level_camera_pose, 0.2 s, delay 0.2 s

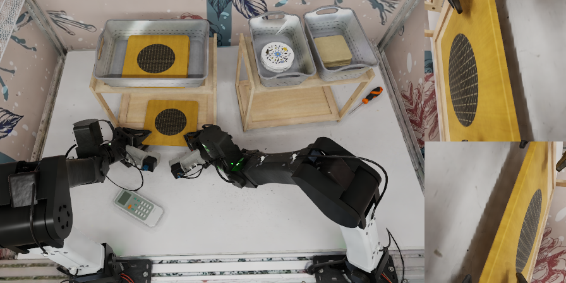R -70 776 382, -61 52 60, -34 -85 39, 31. L -197 772 385, 60 51 61, -19 84 -52, 35. Camera 808, 0 90 44, 100 0 0
R483694345439552560466415539031 L451693346560551561481584448035

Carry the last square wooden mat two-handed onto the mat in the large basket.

R483685346430529566495406535012 L450685347567531568495593463015
